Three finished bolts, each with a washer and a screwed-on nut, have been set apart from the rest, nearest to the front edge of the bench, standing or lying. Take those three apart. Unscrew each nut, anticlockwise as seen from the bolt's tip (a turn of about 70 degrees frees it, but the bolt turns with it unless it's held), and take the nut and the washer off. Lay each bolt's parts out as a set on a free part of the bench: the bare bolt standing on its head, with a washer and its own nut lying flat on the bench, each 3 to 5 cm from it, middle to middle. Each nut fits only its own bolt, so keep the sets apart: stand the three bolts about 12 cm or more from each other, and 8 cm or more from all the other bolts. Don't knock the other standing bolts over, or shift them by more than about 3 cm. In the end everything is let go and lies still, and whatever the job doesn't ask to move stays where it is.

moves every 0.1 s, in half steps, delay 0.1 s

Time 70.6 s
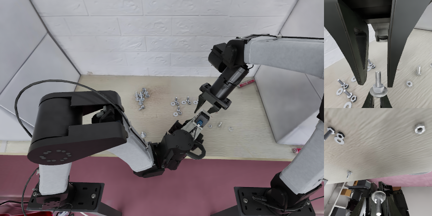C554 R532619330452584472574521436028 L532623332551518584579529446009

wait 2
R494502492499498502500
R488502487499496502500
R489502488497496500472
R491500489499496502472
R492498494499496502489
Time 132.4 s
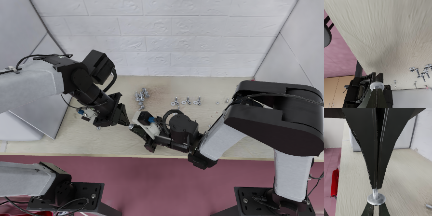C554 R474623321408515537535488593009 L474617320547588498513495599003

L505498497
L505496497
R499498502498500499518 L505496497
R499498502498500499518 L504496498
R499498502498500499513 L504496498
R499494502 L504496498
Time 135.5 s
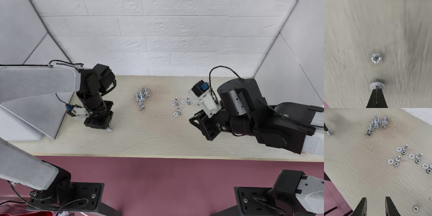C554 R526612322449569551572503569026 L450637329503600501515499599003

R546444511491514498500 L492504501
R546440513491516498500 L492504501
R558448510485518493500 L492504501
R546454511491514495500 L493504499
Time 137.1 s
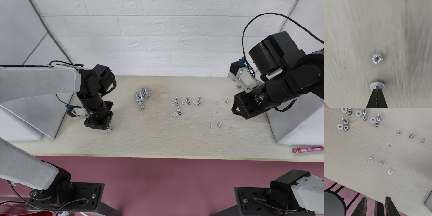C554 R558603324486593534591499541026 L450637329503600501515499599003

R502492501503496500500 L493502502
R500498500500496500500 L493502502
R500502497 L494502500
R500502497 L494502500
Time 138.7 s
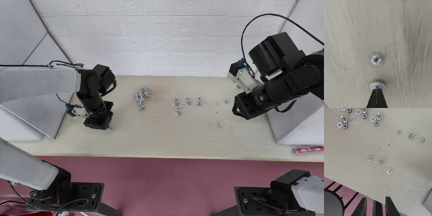C554 R558604324486593534591498542026 L450637329502600501517499599003

L496502499
L497502500500500503528
L497502500500500503528
L497500500499500502517
hold
L503498500
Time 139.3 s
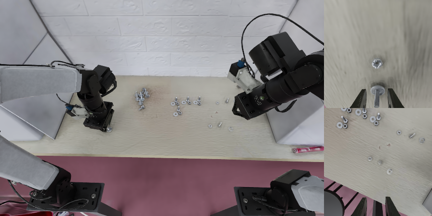C554 R558604324486593534591498542026 L449638329500600500517500599029

L506496502
L510500501
L514504499501502496500
L517506499502500494500
R500502500 L518506497
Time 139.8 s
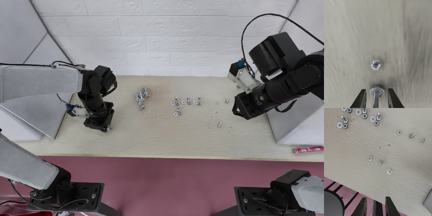C554 R558604324486593534591498542026 L449639330500600501517500599029

L515508495
L511510496
L508508494
L508504494
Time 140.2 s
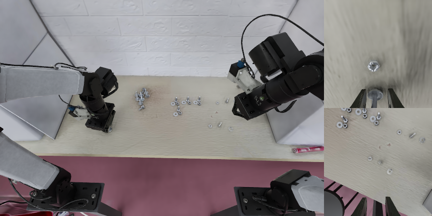C554 R558604324486593534591498542026 L449641330500600501518499598029

L510500495
L510498498
L511498496
L510498498
L510498498
L510498498
L510498498
L510498498
L510498498
L510498498
L508498497
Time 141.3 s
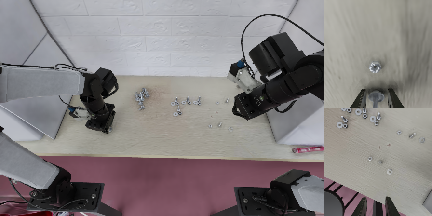C554 R558604324486593534591498542026 L449641330500600501517499598029

L505498497
L504498498
hold
hold
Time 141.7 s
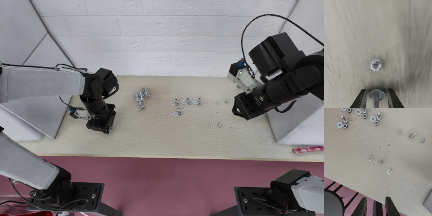C554 R558604324486593534591498542026 L450641329501600500517499599029

L502498501501500498471
L502498501501500498471
L500498500500500500484
L500498500500500500484
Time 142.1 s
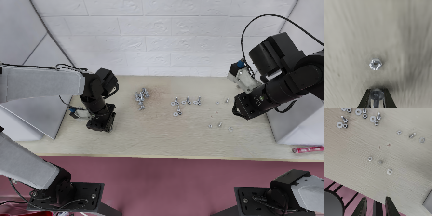C554 R558604324486593534591498542026 L450641329502600501517499599017

L500498500500500500484
L500482500506500500490
L500466500510502498490
L500460500514502496490
L498460499511500496490
L497466497510500498490
L497470497510500498490
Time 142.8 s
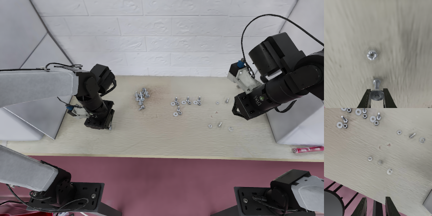C554 R558604324486593534591498542026 L451636330504600507517493598017

L498466499511500496490
L497466495510500498490
L504474501502502501490
L514478512495502503490
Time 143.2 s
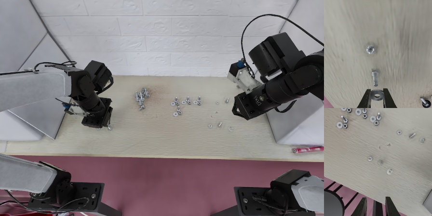C554 R558604324486593534591498542026 L451632330506599511517488598017

L532484514490502505490
L549488516492500503490
L553502511
L549512513
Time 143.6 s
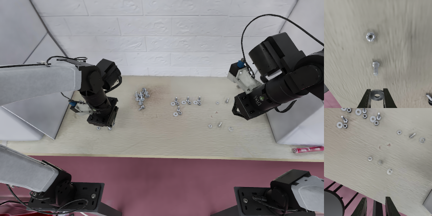C554 R558604324486593534591498542026 L456632329503600504520495598017

L534508516
L518510513502494501490
L506512508
L503516505502498501490
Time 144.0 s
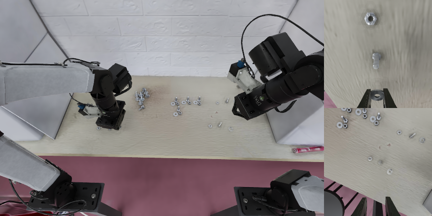C554 R558604324486593534591498542026 L461635329503600502518498598017

L497520497
L493522489496500505490
L493522489495500506490
L494518492496500505490
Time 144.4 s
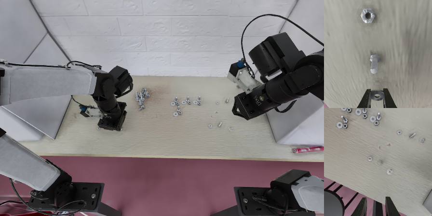C554 R558604324486593534591498542026 L461638329503600502518497598017

L493518496
L493518499
L493514499
L493510499
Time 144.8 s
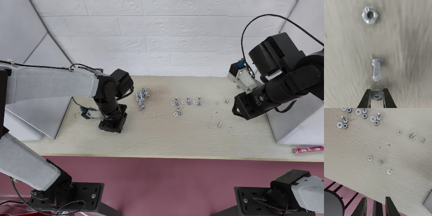C554 R558604324486593534591498542026 L461640328502600501518498598017

L493506499
L494504500
L494504500
L494504500
L494504500
L494504500
L494504500
L494502500
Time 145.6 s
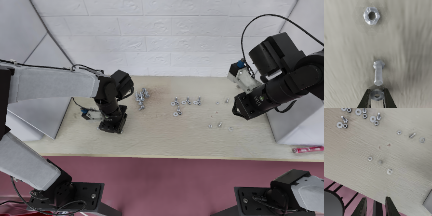C554 R558604324486593534591498542026 L461641328502600501518499598017

L494502500
L496500502
L496500502
L496500502
L496500502
L496500502
L496500502
L496500502
L496500502502498501514
L496500502502498501512
L496500502500498500509
hold
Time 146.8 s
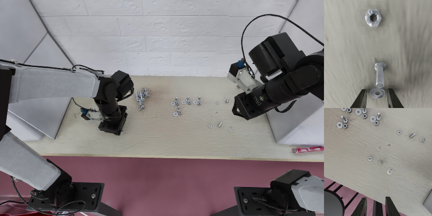C554 R558604324486593534591498542026 L461641328501600501518499598028

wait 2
L504470514505498497500
L506438526514496493500
L507416529514496493500
L508400531515496492500
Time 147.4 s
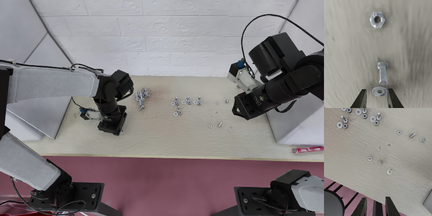C554 R558604324486593534591498542026 L460638327501600500518500598028

L501392517519498487522
L492388503523498483522
L480378496530500481510
L474374496534502479500
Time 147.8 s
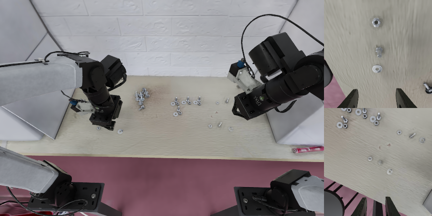C554 R558604324486593534591498542026 L458624327504600506515493599049

L486404501527504481500
L499434507519504484500
L506472505506506492500
L507490501500506497500
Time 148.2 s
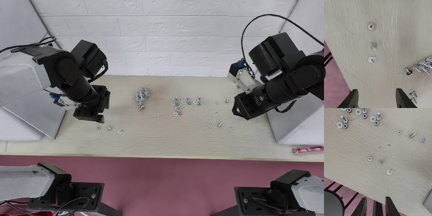C554 R558604324486593534591498542026 L455613327510598518513481597050

L507496501498506499500
L506502500497506500500
L504506498496506502500
L503508497496506502500
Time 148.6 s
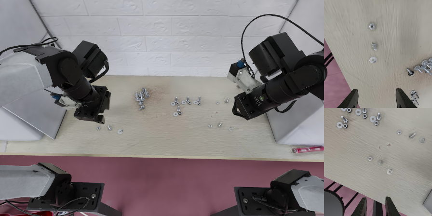C554 R558604324486593534591498542026 L455614327510598516514482597050

L501510496496504502500
L500510494496504502500
L501506496
L501502496
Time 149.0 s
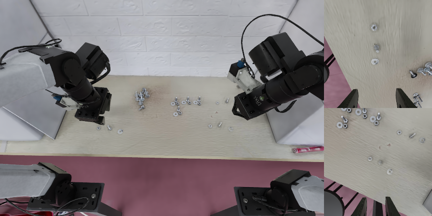C554 R558604324486593534591498542026 L454615326509599514515485598050

hold
hold
hold
hold
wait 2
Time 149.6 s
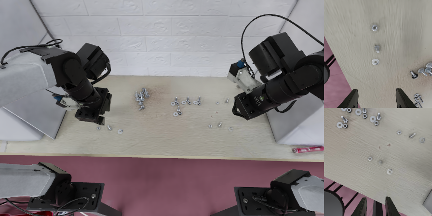C554 R558604324486593534591498542026 L454615326509599514515485598050

hold
hold
hold
hold
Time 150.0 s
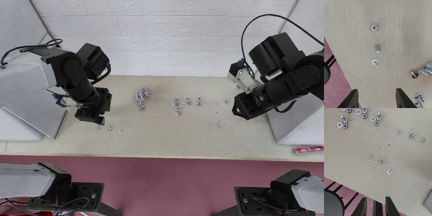C554 R558604324486593534591498542026 L454615326509599514516485598050

hold
hold
hold
hold
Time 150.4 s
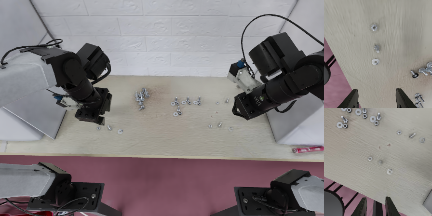C554 R558604324486593534591498542026 L455615326509599514516485598050

hold
hold
hold
hold
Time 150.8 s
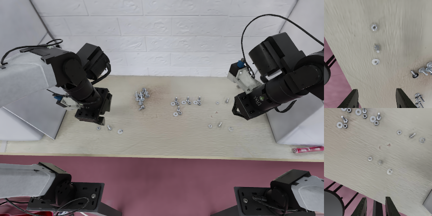C554 R558604324486593534591498542026 L455615326509599514516485598050

done
